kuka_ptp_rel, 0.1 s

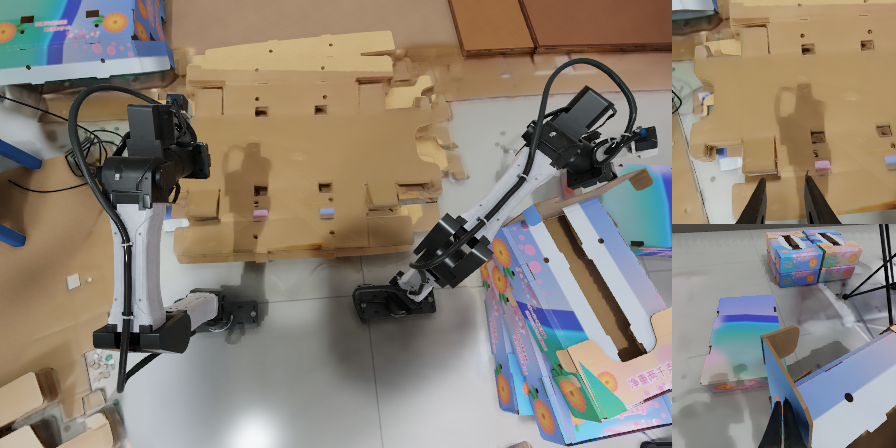R joints -50 91 99 -49 49 30, 158 -618 370, -25 -87 -42, -96 27 3, 0. L joints -6 70 94 -76 0 0, 279 201 344, 63 -7 -78, -10 -99 0, 25. Camera -151 -29 1017, 36 -6 -93, -8 -100 3

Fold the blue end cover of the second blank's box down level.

R: PTP_REL {A1 -0.92, A2 -0.31, A3 -0.04, A4 -0.07, A5 -1.15, A6 -0.63}
L: GRIP(25.6)
